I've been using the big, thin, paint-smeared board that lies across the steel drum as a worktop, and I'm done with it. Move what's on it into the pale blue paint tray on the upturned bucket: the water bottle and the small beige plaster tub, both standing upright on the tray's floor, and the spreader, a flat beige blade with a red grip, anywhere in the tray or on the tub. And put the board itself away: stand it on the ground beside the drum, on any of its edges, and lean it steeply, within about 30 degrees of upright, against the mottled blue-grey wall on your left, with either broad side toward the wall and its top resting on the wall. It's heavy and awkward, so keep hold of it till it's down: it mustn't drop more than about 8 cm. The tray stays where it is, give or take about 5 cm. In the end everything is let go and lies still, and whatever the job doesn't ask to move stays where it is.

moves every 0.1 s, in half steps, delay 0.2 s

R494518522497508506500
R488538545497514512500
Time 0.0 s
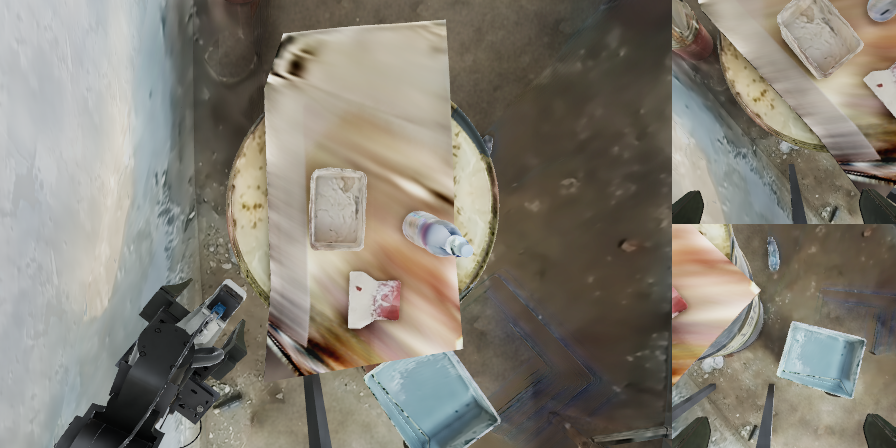C598 R575672123532588535576498435092 L475671210533586538575500433092

R484554561494522518500
R492542541495522514500
R492540541497526512500
R489540549497530510500
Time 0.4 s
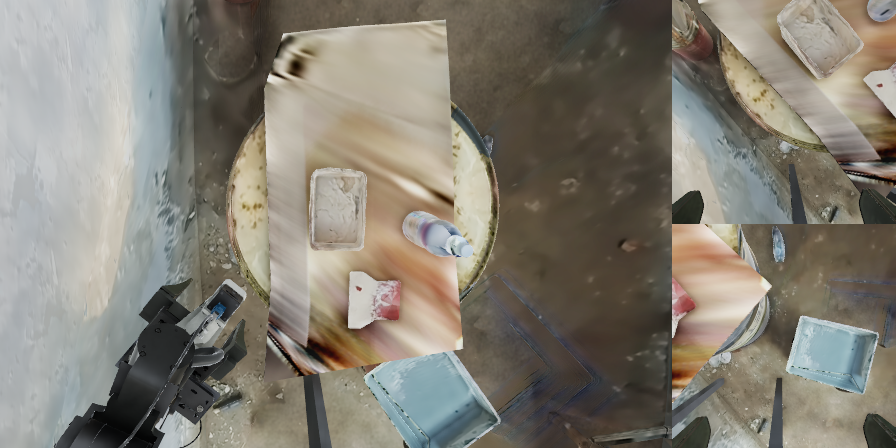C598 R573678130527591532574501433092 L475671210533586538575500433092

R484550563497532512500
R492540543497528510500
R492538541497530508500
R489538549497532508500
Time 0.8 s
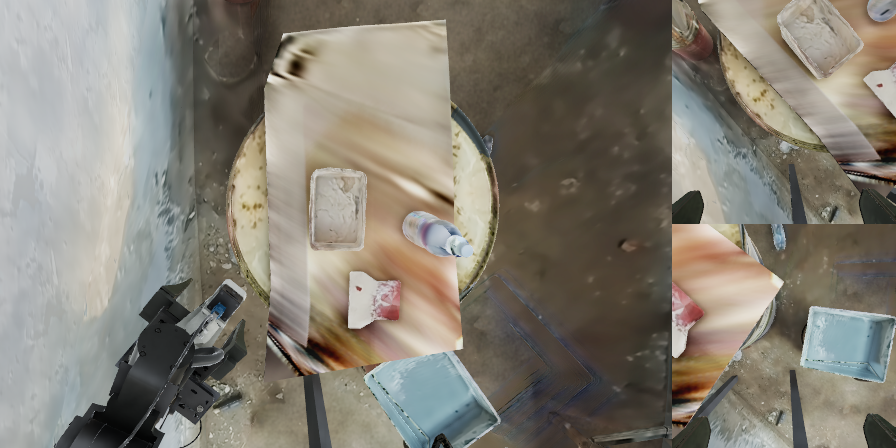C598 R570684138525593528568504427092 L475671210533586538575500433092

R482548565495534510500
R490536545497530508500
R491530547499530506500
R491526555502532504500
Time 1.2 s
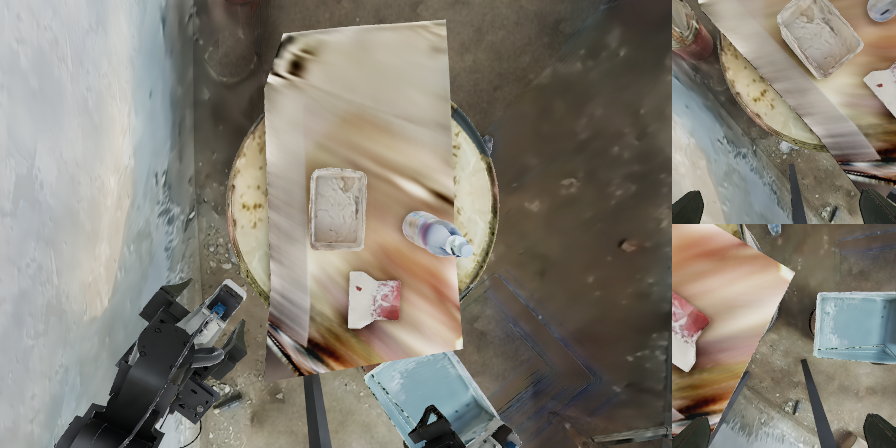C598 R567693147521596520557505418092 L475671210533586538575500433092

R485536573499534506500
R493524556502528504500
R493520556504530502500
R492518564504530502500
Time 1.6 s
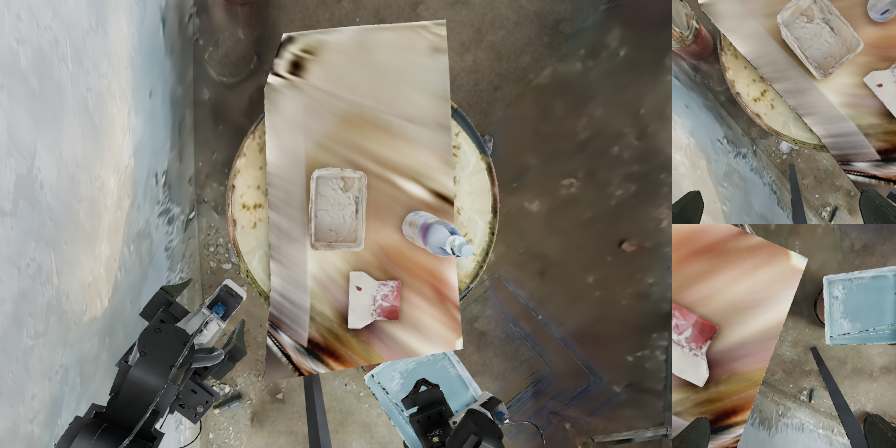C598 R564699153518597514547505412092 L475671210533586538575500433092

R485530577504532504500
R489526555502526504500
R489524555502528504500
R487520569503530506500
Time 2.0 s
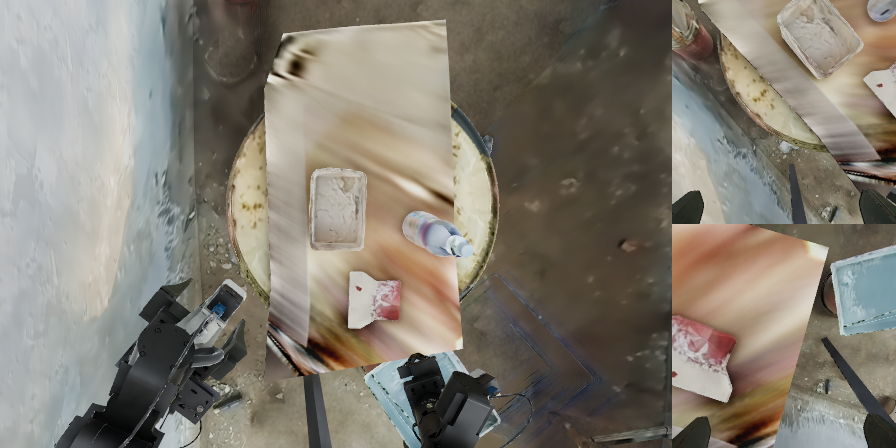C598 R562705162515598510535505406092 L475671210533586538575500433092

R478530578501532508500
R481528554499524508500
R477526554501526510500
R476524564503528510500
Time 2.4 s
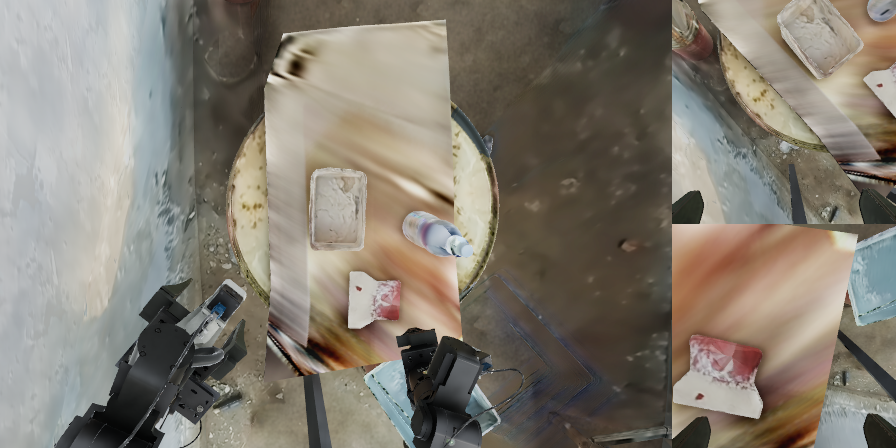C598 R560712173513599507520504402092 L475671210533586538575500433092

R470532580503530512500
R472530558499522510500
R476536546501520510500
R482532538503518506500
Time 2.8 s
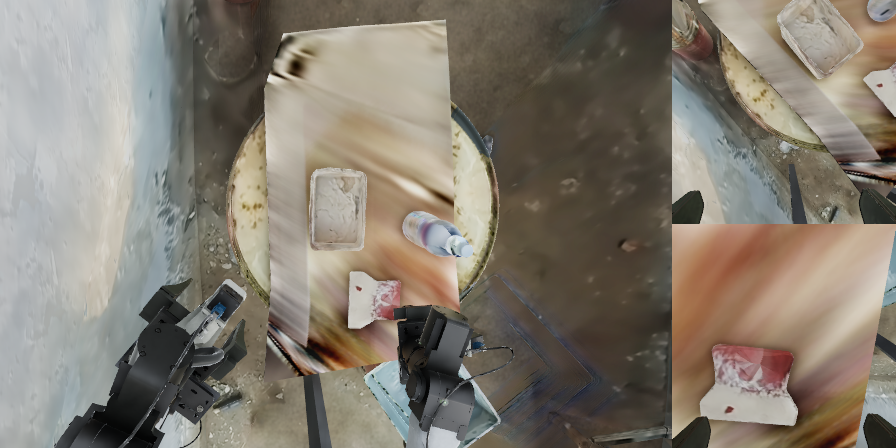C598 R557718182509600504508503400092 L475671210533586538575500433092

R482534538503516506500
R482534537503512506500
R482530537504510504500
R487516529504508504500
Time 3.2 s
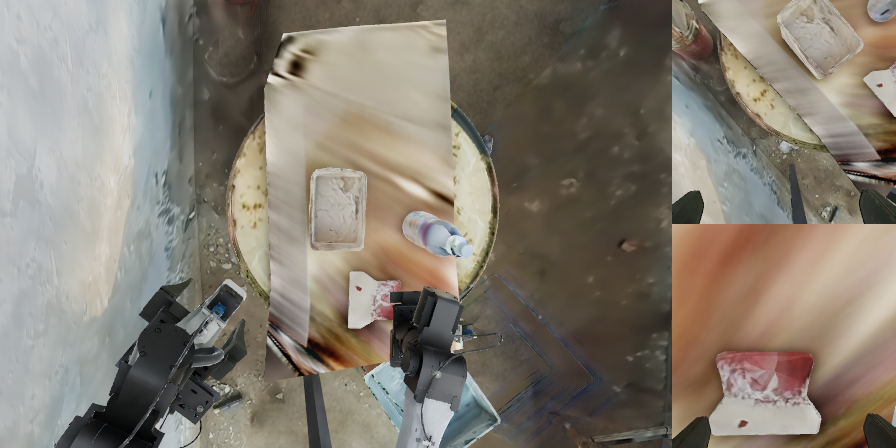C598 R555724186505600501499501400092 L475671210533586538575500433092

R490514525506504503500
R490514519506502503500
R491518515
R489524507
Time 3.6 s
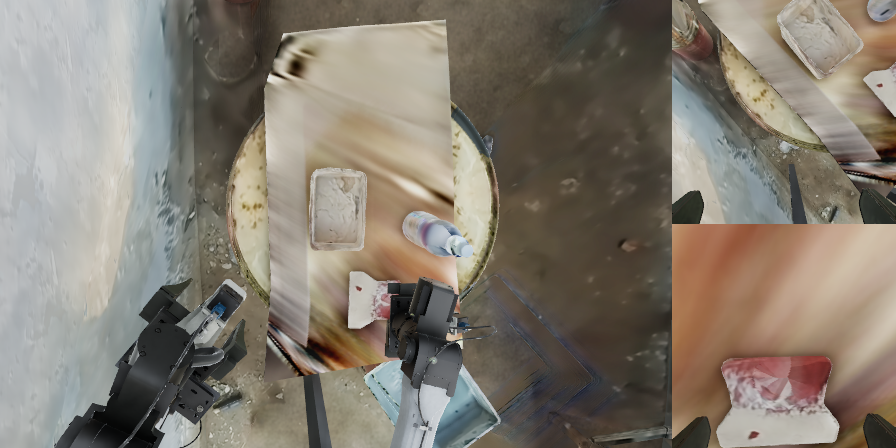C598 R555727189504600502496502400092 L475671210533586538575500433092

R487524507
R487524507
R487522505
R488518503
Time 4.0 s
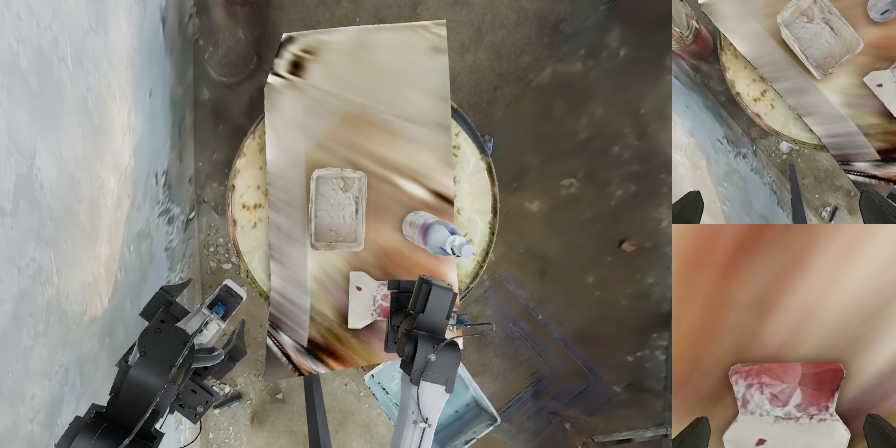C598 R555729190504600504496504400092 L475671210533586538575500433092

R488512503
R489510505
R489510505
R489508505
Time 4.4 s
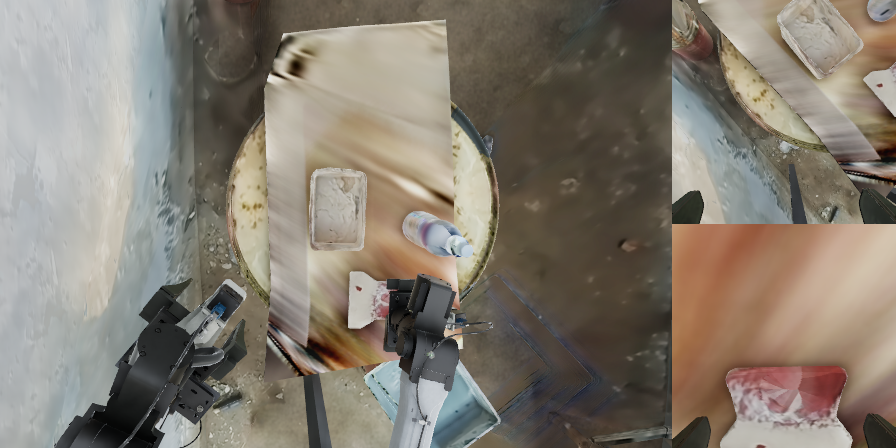C598 R555731190504600503496503400092 L475671210533586538575500433092

R494508501
R498508500
R500504500
hold
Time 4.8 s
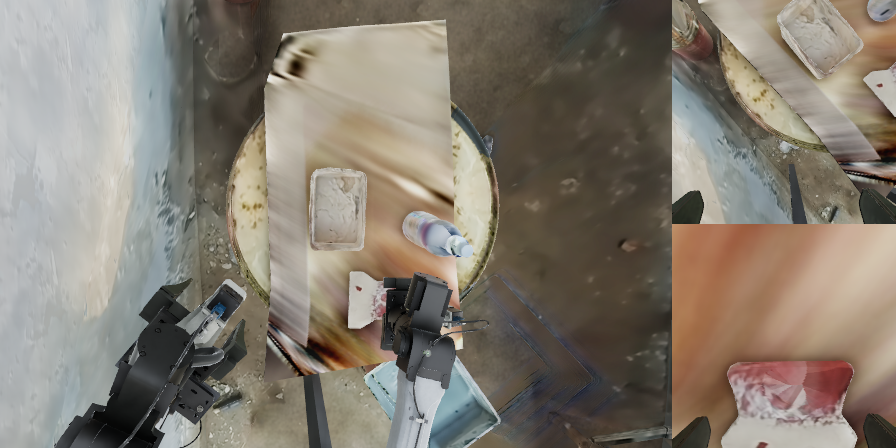C598 R553731191503600503496504400092 L475671210533586538575500433092

hold
hold
hold
R500504498
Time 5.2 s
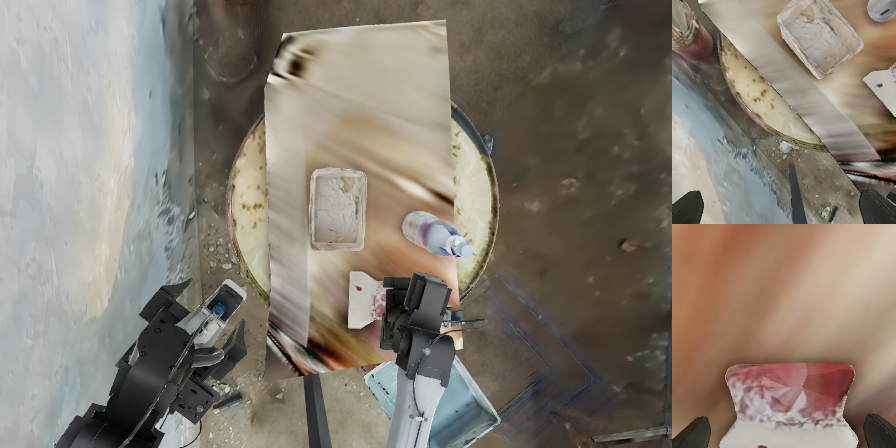C598 R553732191503600503496503400092 L475671210533586538575500433092

R498510498
R498510496
R496506498
R496504500
R498504500
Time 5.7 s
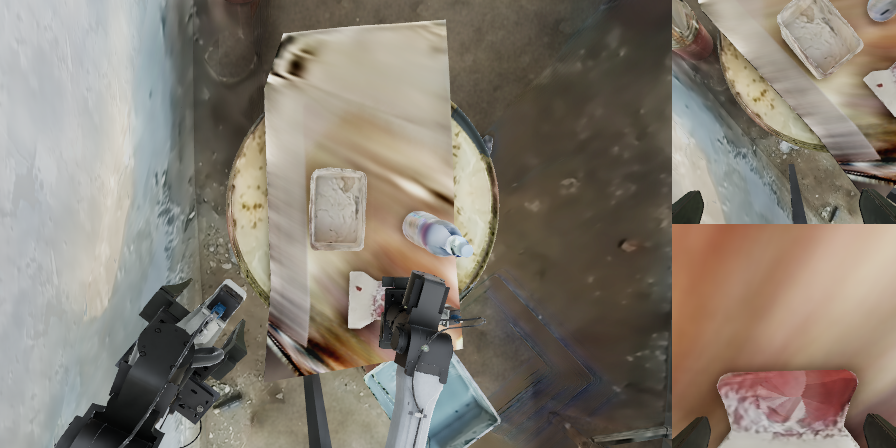C598 R553734191503600502496502400092 L475671210533586538575500433092

R498504498
R498504500
hold
R500494502
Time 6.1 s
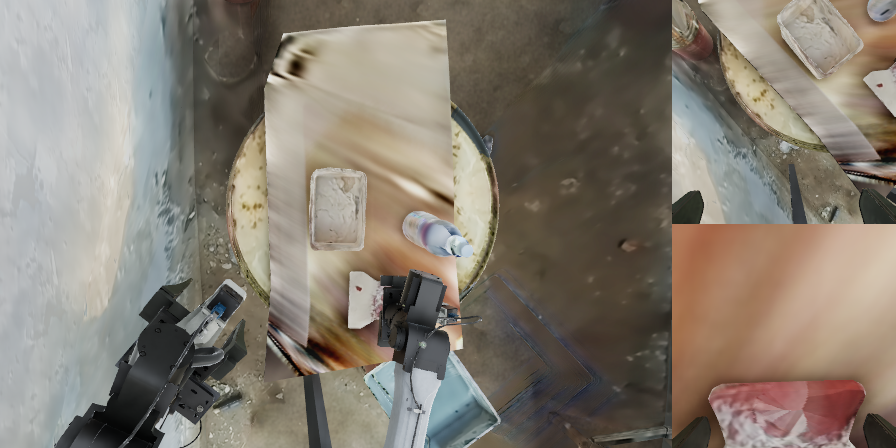C598 R553737190503600502496502400092 L475671210533586538575500433092

R500496502
R500498502
R500500500
hold
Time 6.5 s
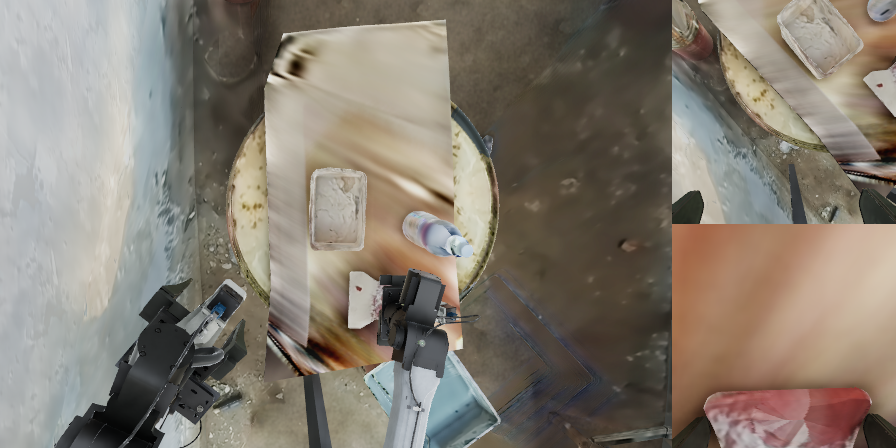C598 R553739190503600502496502400092 L475671210533586538575500433092

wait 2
R500496498
R500494498
R498492496
R498490496
R498488496
R500486496
R501486494
R501484494
R501482494
R501480492
R501478492
R501478492500500500460
R501478492500500500460
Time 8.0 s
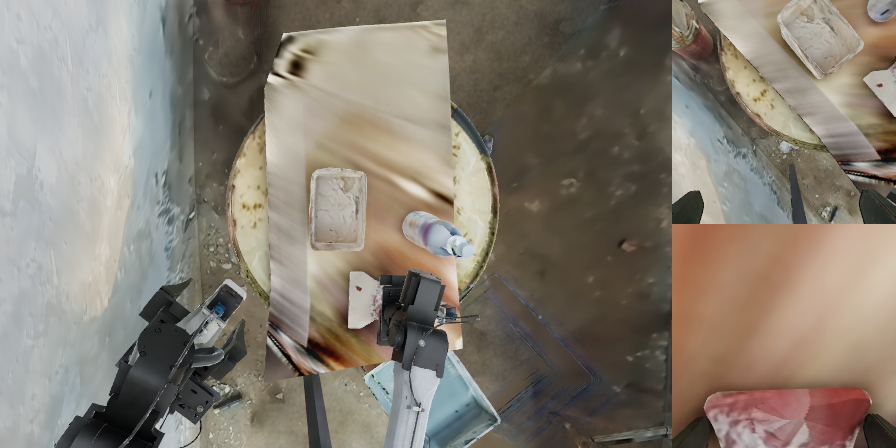C598 R553739191503600502495503400092 L475671210533586538575500433092

R500466496502500500460
R500452496502500500460
R505434494502500498460
R510418503508500497490
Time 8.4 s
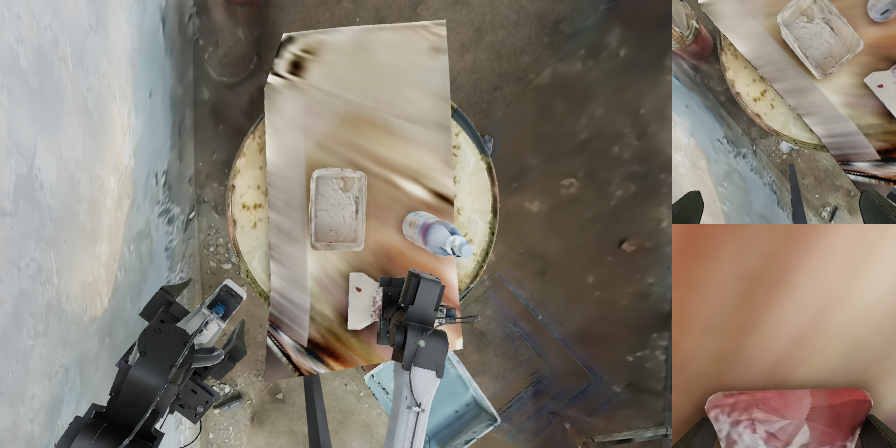C598 R552738189502600500495501400086 L475671210533586538575500433092

R519416492510500497490
R526418480510500497490
R522426484510498497490
R521428490513500495490
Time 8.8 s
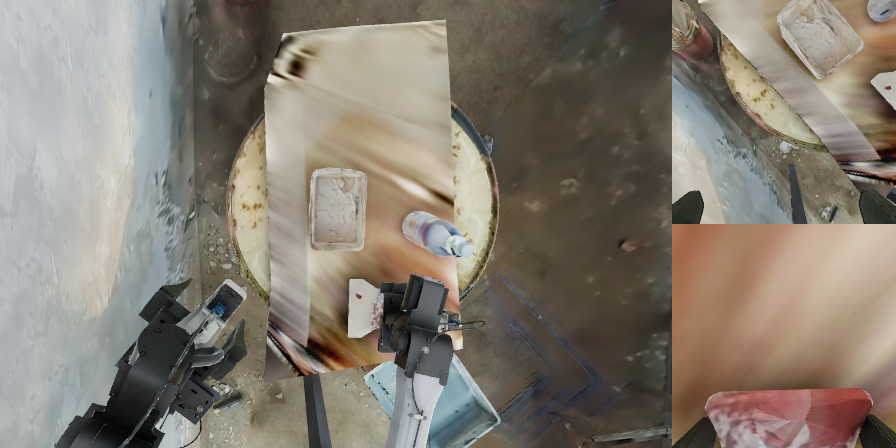C598 R552733187501600497495498400086 L475671210533586538575500433092

R514438497515498495490
R510444499513498495490
R510446497510498497490
R510450497510498497490
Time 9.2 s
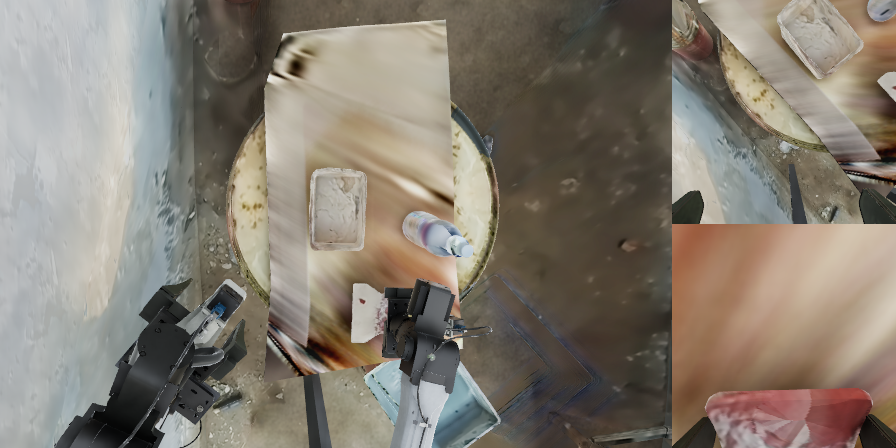C598 R553731186501600498495498400086 L475671210533586538575500433092

R510454499510500497490
R508466501508500497490
R504484502
hold
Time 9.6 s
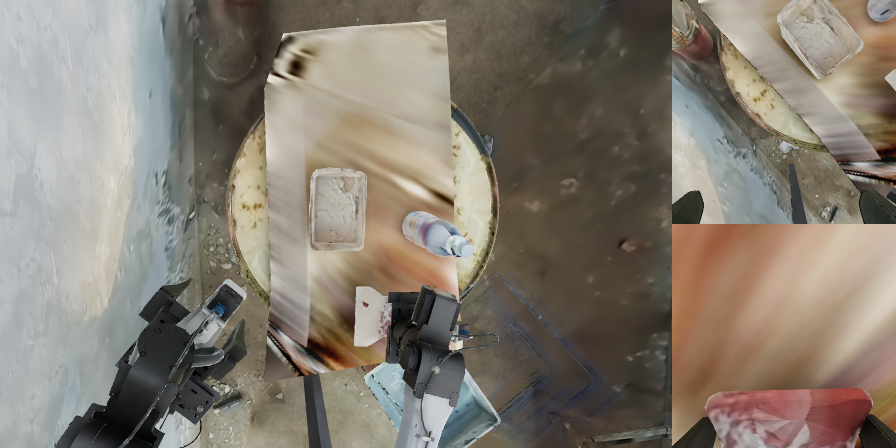C598 R554725185502600502496502400086 L475671210533586538575500433092

R502504502
R502504502
R502504502
R500506500
R500506500
R500506500
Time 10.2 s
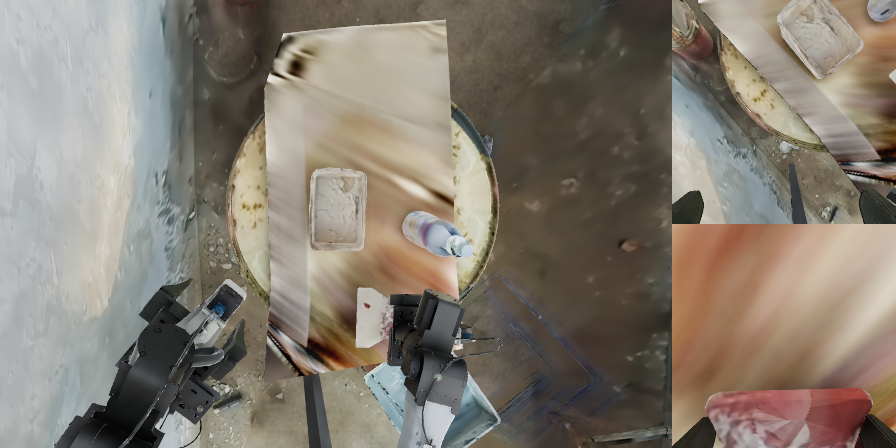C598 R554723186503600503496504400086 L475671210533586538575500433092

R500506498
R500506500
R500506500
R500506500
R500506500
R500506500
R500506500
R500506500
R500506500
R513502473498492500490
R527500446498482500490
R538492421498476500490
R532468441506478499490
R527456444510476497490
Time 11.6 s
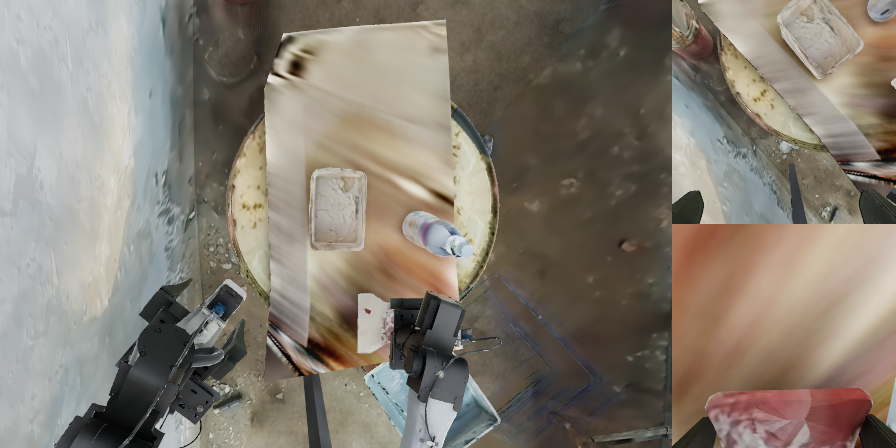C598 R557727180501600498499498400086 L475671210533586538575500433092

R526464438510472499490
R527472422506470501490
R524476442506476501490
R519480444508476499490
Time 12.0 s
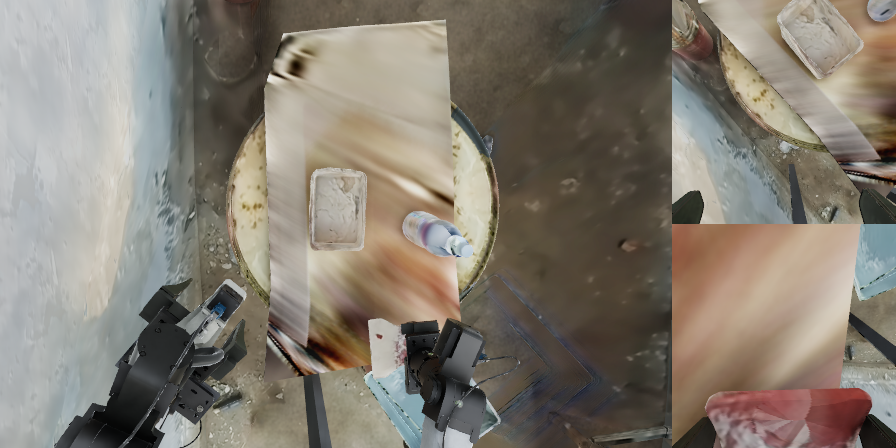C598 R561725171502600499507499400086 L475671210533586538575500433092

R518486437508474499490
R520486421506472501490
R518484441506478501490
R515494445508480501490
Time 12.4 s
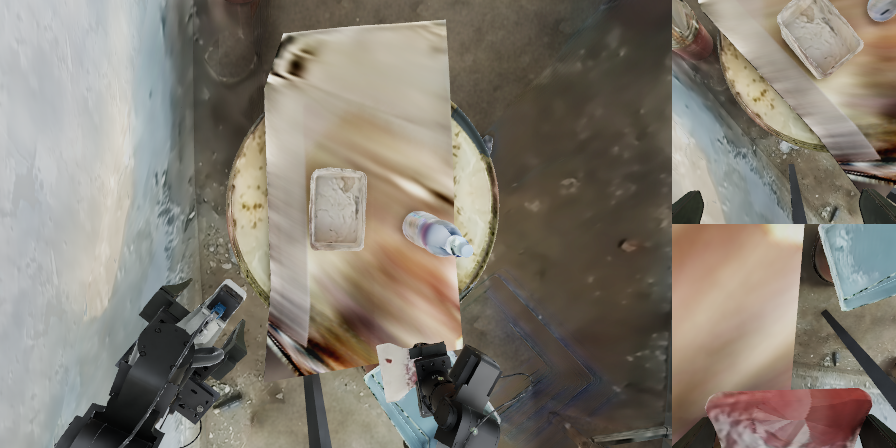C598 R567725158501600499518499402086 L475671210533586538575500433092

R514506441508482501490
R513514425506482501490
R509504445506486501490
R507516452506486501490
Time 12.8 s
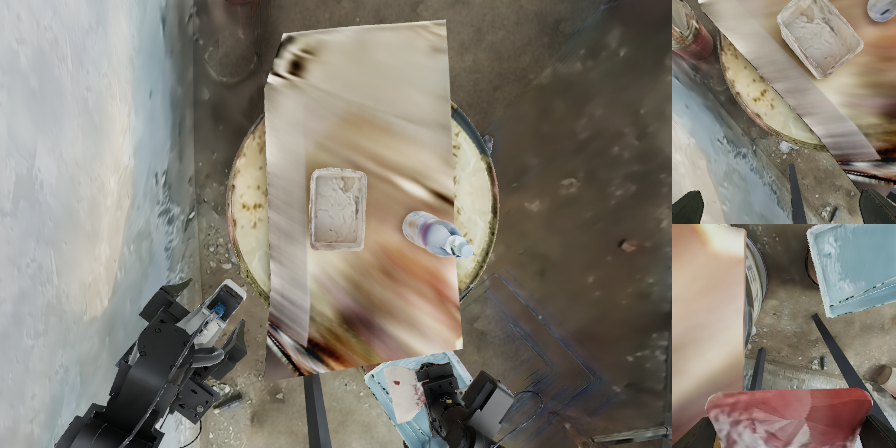C598 R572726148501600499524499403086 L475671210533586538575500433092

R508532455506486499490
R509548443504488500490
R502532456504490500490
R501536466506488501490
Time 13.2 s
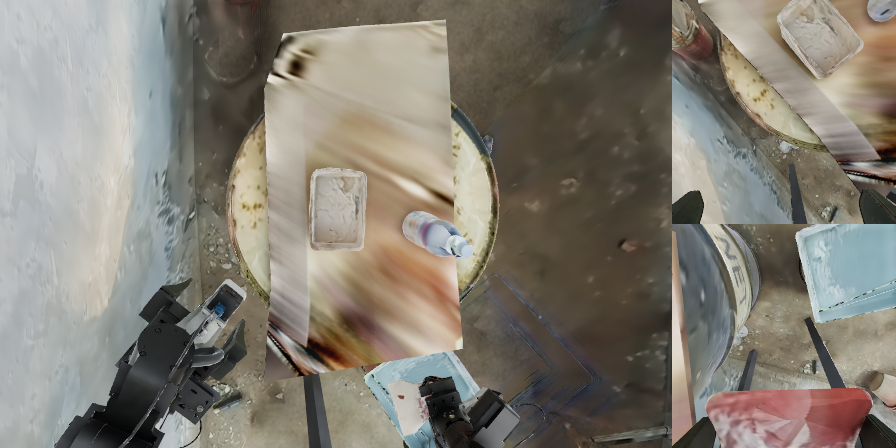C598 R575732139501600500528500404086 L475671210533586538575500433092

R507544473508488499490
R507558465506490501490
R501544470502490502490
R497554472502490504490
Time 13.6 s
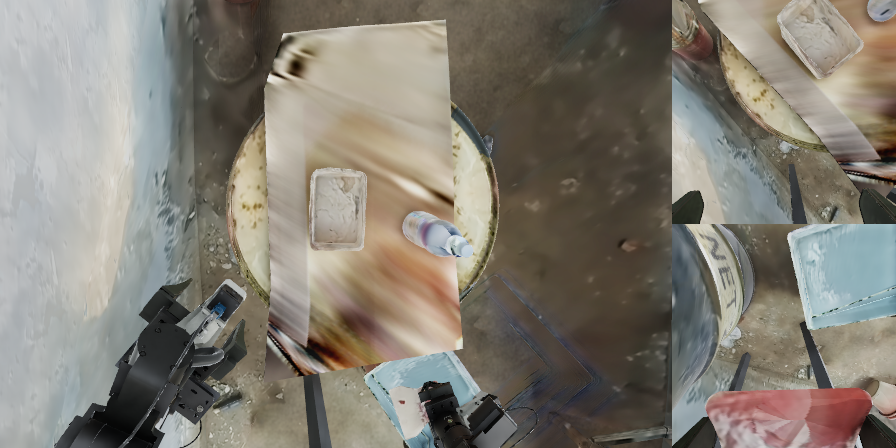C598 R578741133502600501531500405086 L475671210533586538575500433092

R500570474502490504490
R499588466497492508490
R491570471497492510490
R493566473499492508490
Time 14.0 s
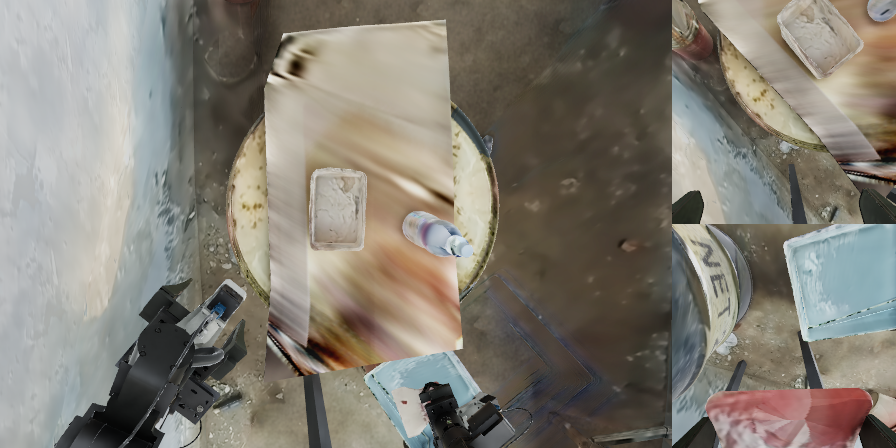C598 R581750129504600502533501406086 L475671210533586538575500433092

R498570474502492504490
R499584468499492506490
R489568471497492508490
R491566473499492508490
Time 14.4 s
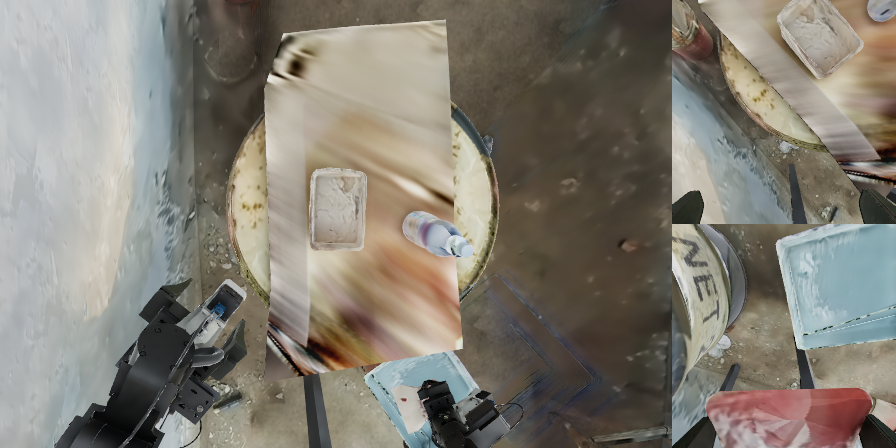C598 R584761125504600502535501406086 L475671210533586538575500433092

R498570474501492506490
R499584466499492506490
R487566471499492508490
R487564473499488508490
